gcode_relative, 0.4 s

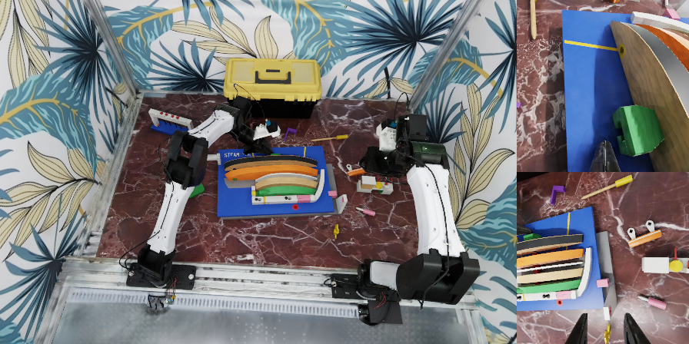R 295 -278 226, 44 23 -87, -3 -96 -27, 29. L 439 -3 46, -17 -78 -61, -98 8 18, 0. Camera -179 10 979, 50 2 -87, 5 -100 1

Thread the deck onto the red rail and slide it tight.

T1 G91 G1 X0.0 Y0.0 Z0.0 A0.0 B0.0 C0.0 S28.1
T2 G91 G1 X0.4 Y-0.3 Z0.0 A-0.1 B0.1 C0.0 S0.0
